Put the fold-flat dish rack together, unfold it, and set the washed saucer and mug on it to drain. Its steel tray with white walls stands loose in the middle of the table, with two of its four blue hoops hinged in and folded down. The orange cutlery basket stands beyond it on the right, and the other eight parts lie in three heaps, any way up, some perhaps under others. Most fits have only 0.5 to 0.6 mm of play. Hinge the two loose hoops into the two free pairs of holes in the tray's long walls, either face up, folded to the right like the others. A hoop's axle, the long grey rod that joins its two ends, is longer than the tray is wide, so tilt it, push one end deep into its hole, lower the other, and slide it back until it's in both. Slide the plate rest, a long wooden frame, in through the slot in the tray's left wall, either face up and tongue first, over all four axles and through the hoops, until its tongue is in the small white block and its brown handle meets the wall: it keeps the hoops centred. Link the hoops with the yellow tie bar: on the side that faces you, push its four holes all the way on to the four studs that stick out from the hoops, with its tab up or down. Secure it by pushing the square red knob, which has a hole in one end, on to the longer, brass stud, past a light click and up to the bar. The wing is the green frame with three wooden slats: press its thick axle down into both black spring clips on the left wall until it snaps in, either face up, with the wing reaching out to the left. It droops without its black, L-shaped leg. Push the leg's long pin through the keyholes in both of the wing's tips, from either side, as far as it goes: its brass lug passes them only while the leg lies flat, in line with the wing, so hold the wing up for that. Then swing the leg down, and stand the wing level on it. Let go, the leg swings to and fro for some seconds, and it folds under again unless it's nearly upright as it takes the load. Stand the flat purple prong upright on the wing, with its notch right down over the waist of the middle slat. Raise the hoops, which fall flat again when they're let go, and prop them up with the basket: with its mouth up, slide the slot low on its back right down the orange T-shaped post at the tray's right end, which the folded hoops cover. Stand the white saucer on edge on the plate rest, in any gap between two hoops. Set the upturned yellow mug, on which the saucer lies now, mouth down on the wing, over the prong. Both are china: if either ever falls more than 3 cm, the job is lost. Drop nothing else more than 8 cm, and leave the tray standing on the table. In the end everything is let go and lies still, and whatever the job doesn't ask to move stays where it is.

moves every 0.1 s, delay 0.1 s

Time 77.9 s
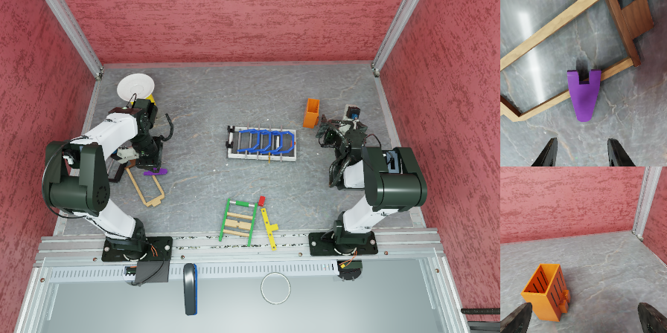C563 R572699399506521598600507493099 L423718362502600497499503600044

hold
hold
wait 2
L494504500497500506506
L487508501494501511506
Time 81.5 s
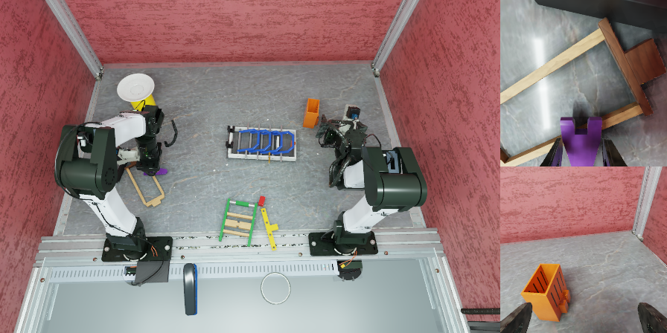C563 R572699399506521598600507493099 L416728362485598489498511599030

L500500499499500499470
L500500499499500499470
L500500499499500499470
L500491494497501500490
L500482489495501500490
L500469494497500500490
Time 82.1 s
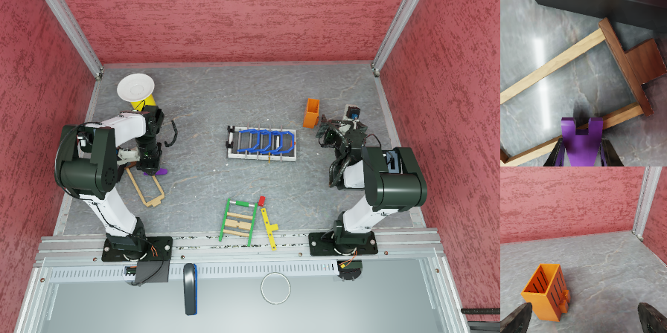C563 R572699399506521598600507493099 L416727361485598487498513599030

L501457504502500499490
L502463507504500499490
L501474503504501499490
L500487496
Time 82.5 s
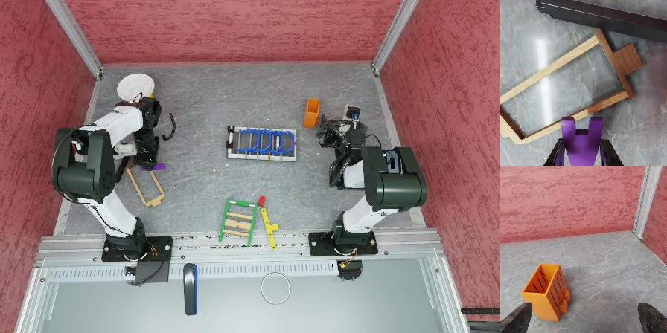C563 R572699399506521598600507493099 L416719363485598488498512599030

L500491496
L500491498
L501491498
L501492499
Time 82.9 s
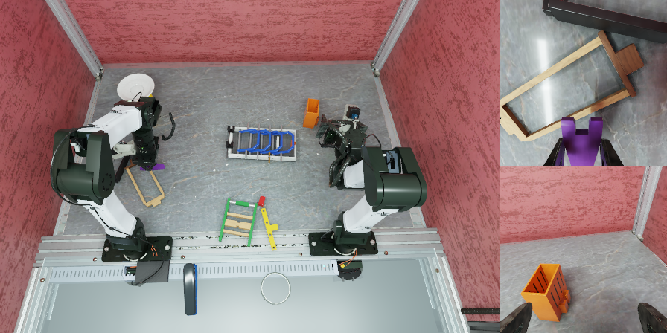C563 R572699399506521598600507493099 L416718362485598487499513599030

L501495500
L500498501
hold
hold
